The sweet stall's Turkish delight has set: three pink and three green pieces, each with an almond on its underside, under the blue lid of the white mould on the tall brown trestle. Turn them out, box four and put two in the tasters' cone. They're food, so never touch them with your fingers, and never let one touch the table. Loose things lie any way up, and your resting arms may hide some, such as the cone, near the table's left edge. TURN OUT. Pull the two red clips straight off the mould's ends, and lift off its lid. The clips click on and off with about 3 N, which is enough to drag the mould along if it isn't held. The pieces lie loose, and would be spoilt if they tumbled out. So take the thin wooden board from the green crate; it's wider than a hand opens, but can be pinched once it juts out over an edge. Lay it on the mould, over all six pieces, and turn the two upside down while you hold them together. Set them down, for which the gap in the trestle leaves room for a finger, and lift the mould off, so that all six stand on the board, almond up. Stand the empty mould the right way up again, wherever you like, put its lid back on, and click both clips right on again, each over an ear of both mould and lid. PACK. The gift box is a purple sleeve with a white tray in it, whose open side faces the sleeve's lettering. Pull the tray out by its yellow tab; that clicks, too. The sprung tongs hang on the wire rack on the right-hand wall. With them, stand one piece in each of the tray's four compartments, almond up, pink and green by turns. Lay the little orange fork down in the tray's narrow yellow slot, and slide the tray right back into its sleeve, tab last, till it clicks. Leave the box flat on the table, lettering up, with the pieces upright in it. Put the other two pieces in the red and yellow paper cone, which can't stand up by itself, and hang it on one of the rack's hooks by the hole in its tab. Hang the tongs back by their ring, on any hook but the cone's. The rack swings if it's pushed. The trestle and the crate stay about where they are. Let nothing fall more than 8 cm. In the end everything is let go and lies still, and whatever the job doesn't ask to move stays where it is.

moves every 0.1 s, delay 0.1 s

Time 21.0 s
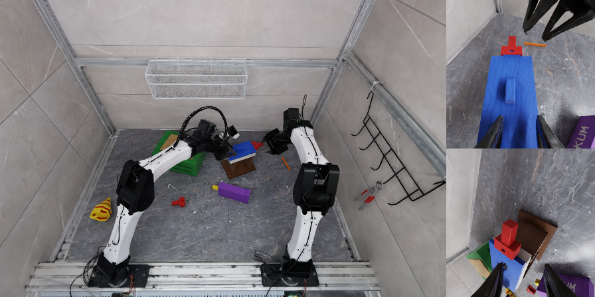C550 R549685410458582540542556429041 L511685402577559524534494406034

R503491514501505508500 L501486511506496500500
R503493513501504508500 L501486511506496499500
R502493510501503507500 L502486510507496499500
R501491510502503507500 L502488509506497499500
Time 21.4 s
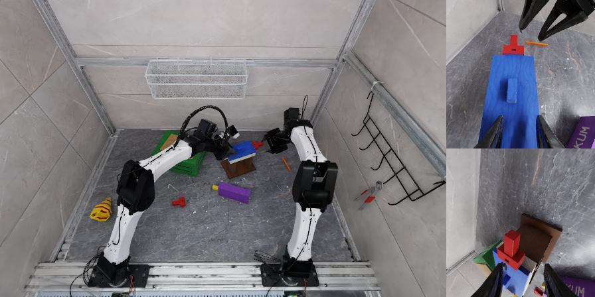C550 R550687413457581540535556425041 L511684403576560526536495407034

R502489510502503506500 L502489507505498499500
R502489510502503506500 L503490504504499499500
R502489509502502506500 L503492502503500498500
R502488506503501505500 L503496500
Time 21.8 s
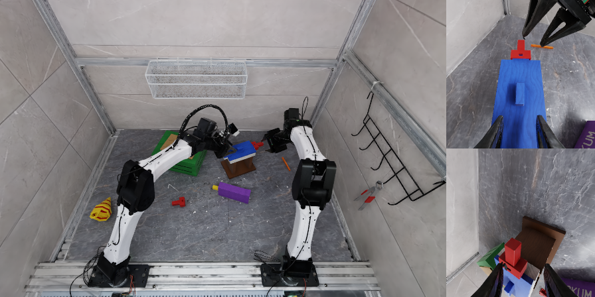C550 R551689416456580540531556423041 L511682405575559530538498408034

R501487504503500504500 L502498499
R500485503504499503500 L501500498
R500486503503499503500 L500501498
R500486503503499503500 L500501498
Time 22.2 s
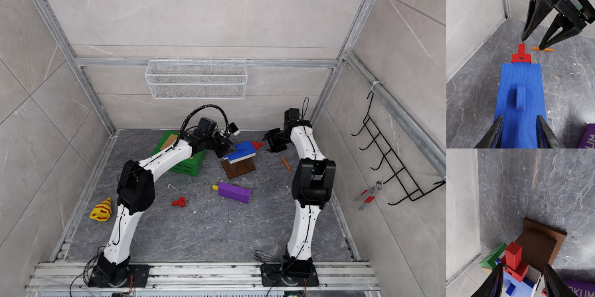C550 R551690416456580541529556422041 L512681406576558531538499408034

R500486503503499503500 L499501498
R500488501503499503500 L500501498
R500493498 L499501498
R500496498 L500501498
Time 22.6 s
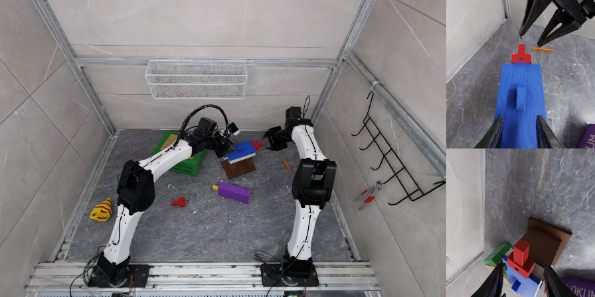C550 R551687417454578543528558424041 L512681406576558531538499408034

R499496498 L500501498
R499497498 L499501498
R500497498 L499501498
R500497498 L499501498
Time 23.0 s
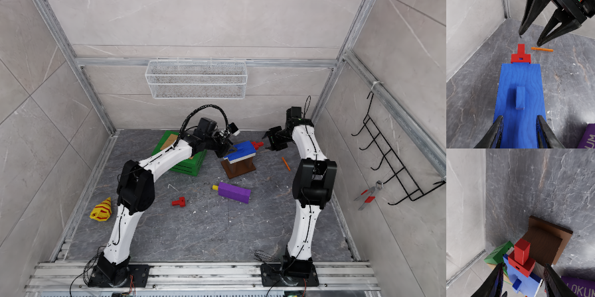C550 R551687417453577543527559424041 L512682405576558530538499407034

R500497498
R500498498 L500497500
R500497498 L500496500
R500497498 L500496500
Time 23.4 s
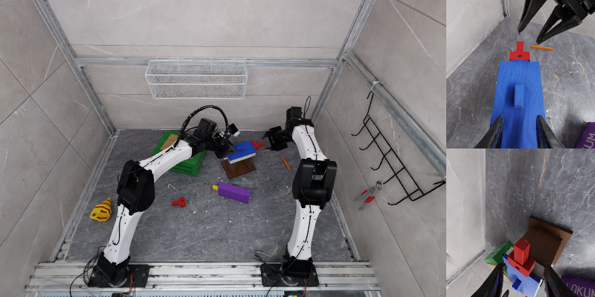C550 R551687417453577542527558424041 L512683405576558530538498407034

R500497499 L500497500
L500496500
L500496500
L500497500
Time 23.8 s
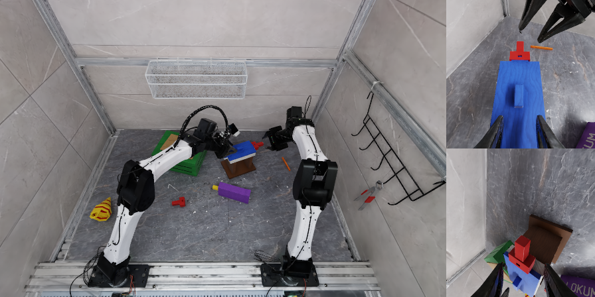C550 R551686417453577543528559424041 L512683405576558530538498407034

L500497500
R496507504 L506500503
R491512507 L512504506
R492511507 L511503506
R492514509 L514512507
R492516510 L512526508498500503500
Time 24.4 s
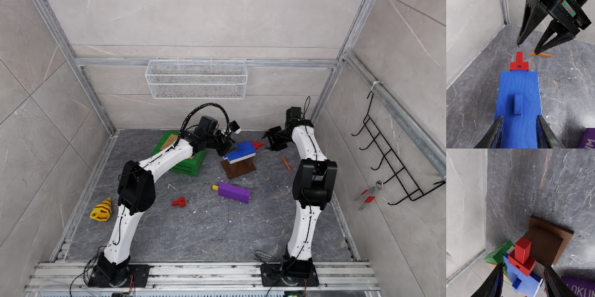C550 R550687417453577544528560425041 L514678405578555531537500407034

R492519510 L512532509497499504500
R495520508497501500500 L508531507496499504500
R496523508496502500500 L507528506496499504500
R496525508495502500500 L506524507497498503500
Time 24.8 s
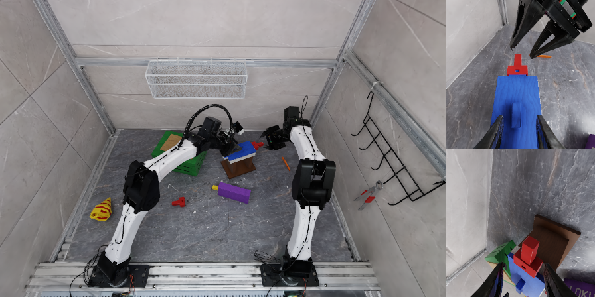C550 R548686419452576545529562427041 L517681407578555530536500407034

R495526509496502499500 L507523508498498503500
R494525509496502499500 L508526507498499504500
R494524510497502499500 L508527508498499504500
R496522508496502499500 L506527507497498504500
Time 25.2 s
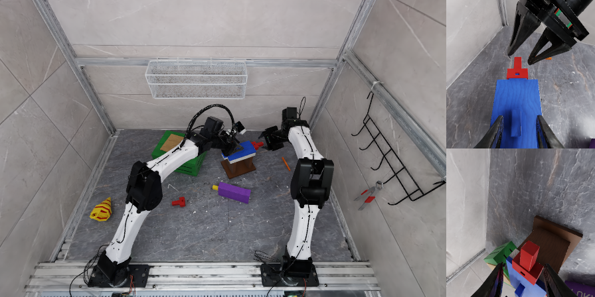C550 R547688420452576544529561426041 L520681408578554530536500407034

R498522507496502499500 L502526505497498504500
R500521506496502499500 L500524505497498504500
R500519506496502499500 L500523505497498504500
R500518506497502499500 L500523505497498504500
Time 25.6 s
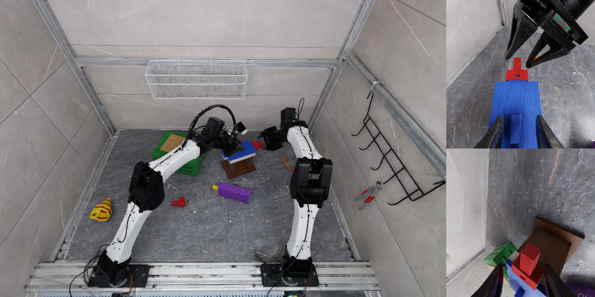C550 R547689420452576544529561426041 L521682408578555530536500407034

R500518506497502499500 L500523505498498504500
R500515505497502500500 L499522503497499503500
R499507504 L499515501498499503500
R499500503 L499507500
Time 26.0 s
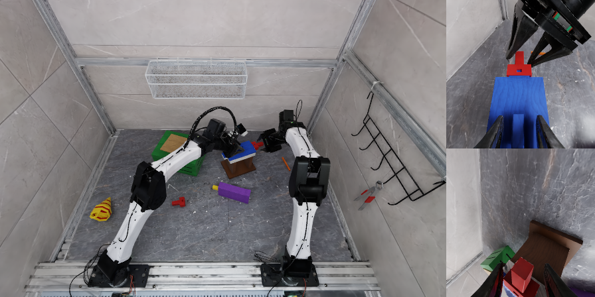C550 R547695421453578542528558424041 L521687409576557530537499407034

R500495503 L500500500
R500494502 L501498500
R500496501 L500498500
R500498500 L501497500
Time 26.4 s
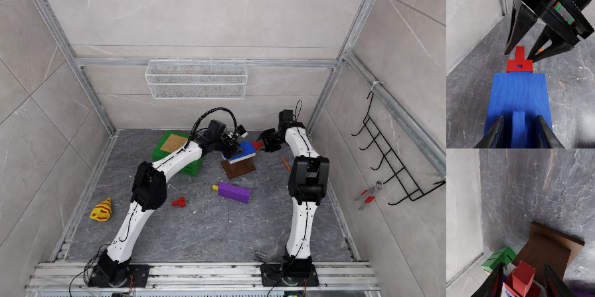C550 R546695422453578542528558424041 L520688409575558530537499407034

L500497500
L500498500
L500498500
L500498500
L500498500
L500498500
R500499500500500500468 L500498500500500499474
R500499500500500500468 L500498500500500499474
R500499499500500500484 L500498500500500499487
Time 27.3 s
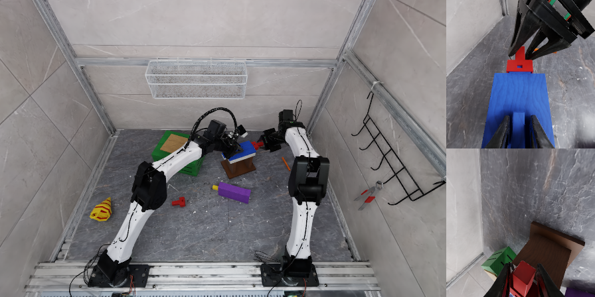C550 R546694422453577542528558424023 L520688409575558530538499407017

R500499499500500500490
R500499499500500500490
R500499499500500500490
L500499500500500499504
hold
R504499501 L498499500
R507499502501500499490 L496498500
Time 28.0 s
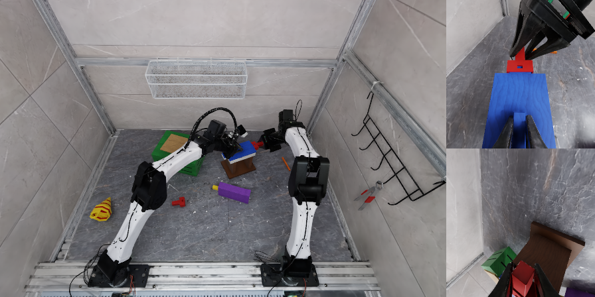C550 R546694422453577542528558424020 L521688409576558530538499407012

R509499503 L495498500
R509499503 L495499500
R510500504501500498490 L496499498
R512500505 L496499498
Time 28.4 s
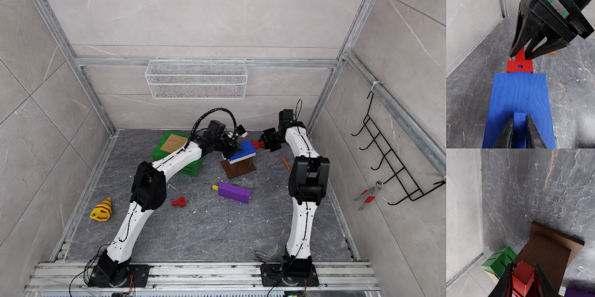C550 R547694422454578542528558424020 L521688409577557530537499407012

R513501506502500498490 L495499498
R513502506 L495500499
R512502506 L494500499
R512502506 L495500498
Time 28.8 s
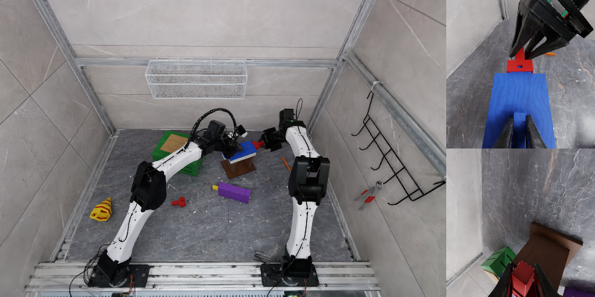C550 R547693422454578542529558424020 L521688409577556530537499407012

R512502506 L495500498
R512502506 L496500499
R512502507 L496500500
R511501506 L496500500
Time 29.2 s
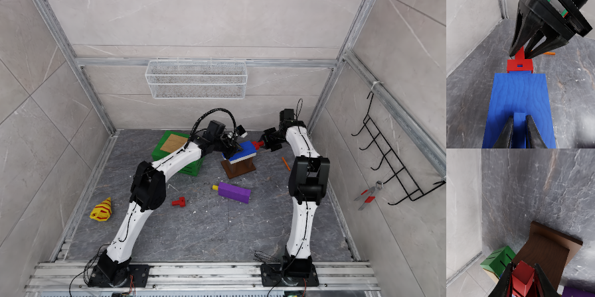C550 R547694422452578541529558424020 L521688409577556530537499407012

R511501506502502497490 L496500499
R510500506502502497490 L496500499
R510500506502502497490 L497500500
R510501505501502497490 L497500499
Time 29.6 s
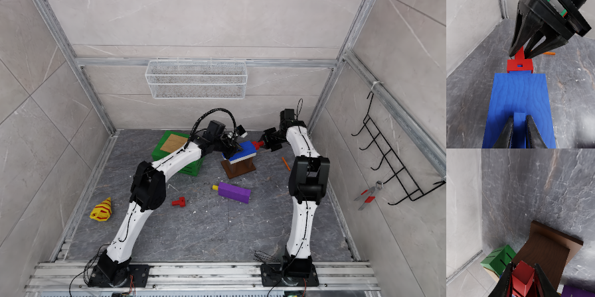C550 R547694422452577541530559425020 L520688409577557530537499407012

R507500504501502498490 L498499500
R489502496 L501499502
R474505491496495504490 L503499503
R472505490496494504490 L503499503
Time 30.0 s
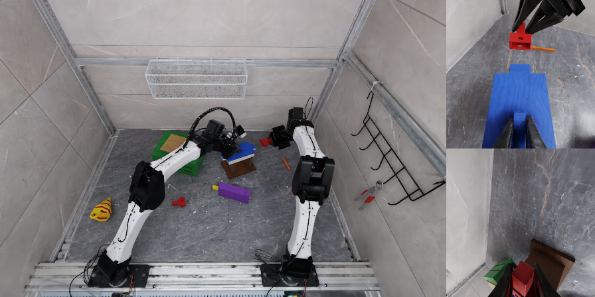C550 R557692426460578548528561425020 L519688408575559529537498407012

R481505490496496504490 L503499503
R493506491496498504490 L503499503
R499505492496500503490 L503499503
R501504494497500502490 L503499503
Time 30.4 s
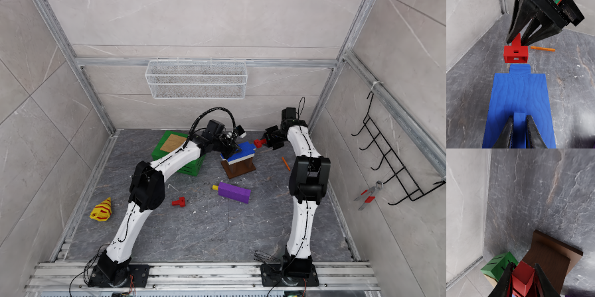C550 R550693424456578545530560426020 L519688408575559529537498407012

R501501497 L503499503
R502500498 L503499503
R502500500 L503499502
L503500502
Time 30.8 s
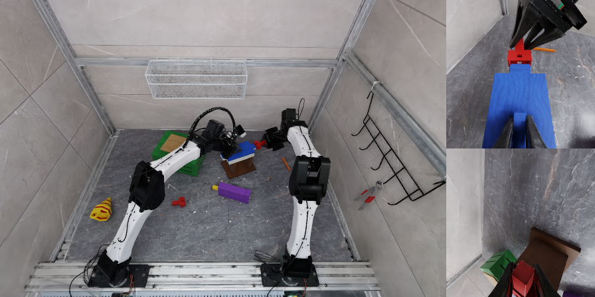C550 R550694423455578543530559425020 L519687408576559529537498407012

L503501501
L502502500
L502503500
L501503499
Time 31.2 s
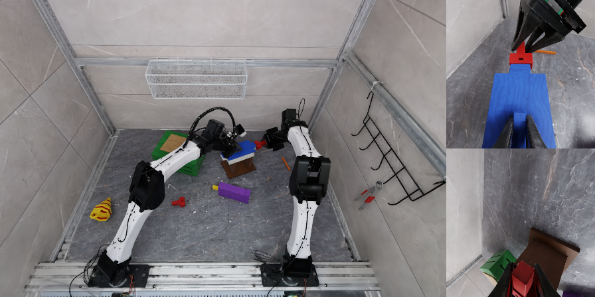C550 R550694423455578543530559425020 L519687409576557530537499407012

L501504499
L501504499
R509496504499501501490 L504503499
R518492508499501502490 L507503499
R518477508 L506503499
R512465505499500501490 L504502499
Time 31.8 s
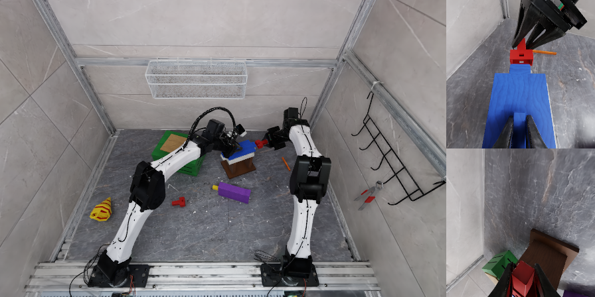C550 R553693425455578543528559424020 L520687409576557530538499407012

R502459498 L503503497
R495457491497500501490 L503503497
R491462482494500501490 L503503497
R491473480492501501490 L502503497
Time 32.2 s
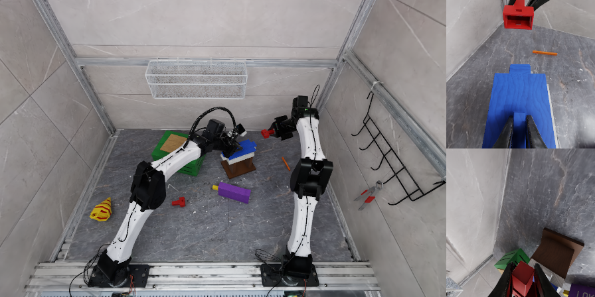C550 R558678427456576548525561425020 L520687410576557531538500407012

R491481471489506500490 L502503497
R491490459486510500490 L501503497
R493496463487509499490 L501503497
R496483463494512498490 L500503498
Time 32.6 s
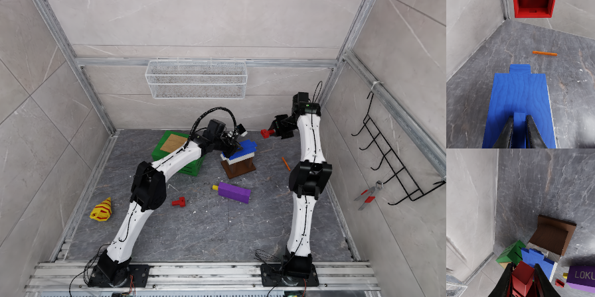C550 R555675419456581539520552417020 L521687409576557531538500407012

R499476465499514496490 L500503498
R499482461497515496490 L499503499
R499482464498516496490 L499503499
R499486466498517496490 L499502499
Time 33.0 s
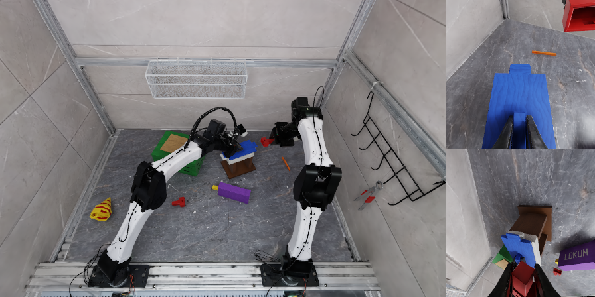C550 R554673405461585536510543410020 L521687409576557531538499407012

R500493467497516496490 L499502499
R501498467496517496490 L499502499
R501503467496517496490 L499502499
R502503475498514496490 L499502499
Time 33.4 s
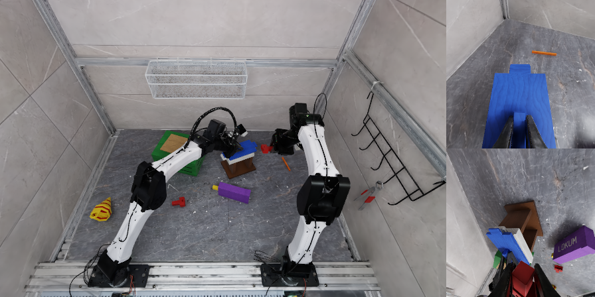C550 R553673392468588534498535407020 L521687409576557531538499407012

R502510478499513496490 L499502499
R502517482500512496490 L500502499
R502515486500509496490 L500502499
R502519492501508496490 L499502499
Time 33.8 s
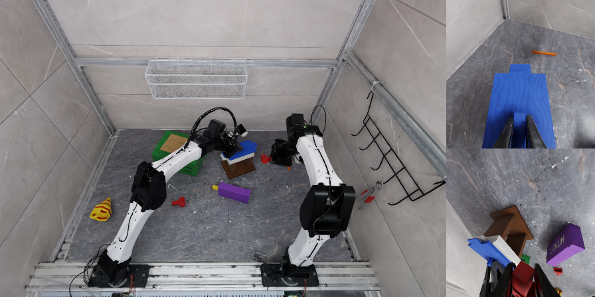C550 R552680382473591531487529405020 L521687409576557531538499407012

R502523498503507496490 L500502499
R502525496503506497490
R502528500503504497490 L500502500
R502528506505503497490
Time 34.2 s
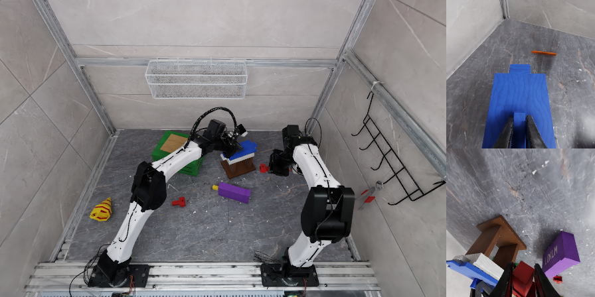C550 R552690378475593529482525405020 L521687409576557531538499407012

R502532508506503497490
R502521508506502497490
R502523509506502497490
R501527511506501497490
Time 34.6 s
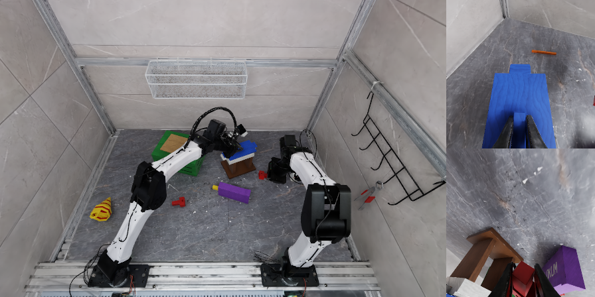C550 R552701378476592530480525405020 L521687409576558530538499407012

R501535508504501497490
R501529507502501497490
R501525508503501497490
R502521508503501497490
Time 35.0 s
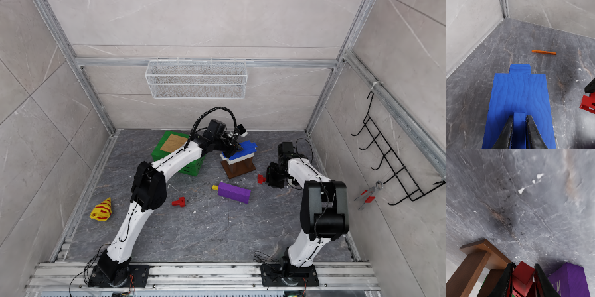C550 R552710378476592531479526406020 L521687409576558530538499407012

R502521506502501497490
R502520505501501497490
R502516504502501496490
R502513503502500496490
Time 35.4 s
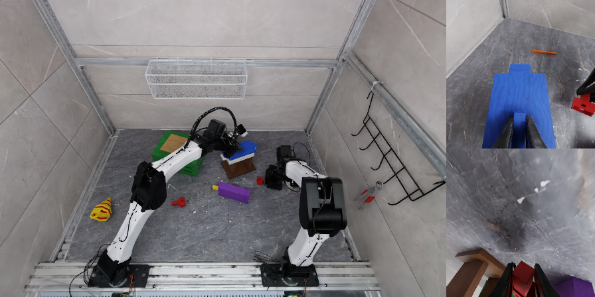C550 R552716379476592532479527406020 L521687409576558530538499407012

R501512502501500497490
R501512503501500497490
R501513501500500497490
R501514500500500497490
